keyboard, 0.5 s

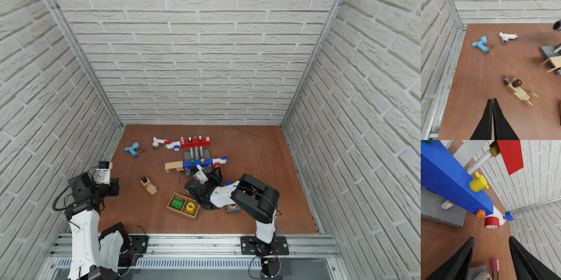R 22 800 454, 31 26 91, 53 -85 6, 55. L -435 732 372, 0 64 77, 100 0 -1, 0. Camera 889, 0 77 64, 100 0 0

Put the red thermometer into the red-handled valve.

R> d1 w31 i2 q3 x1
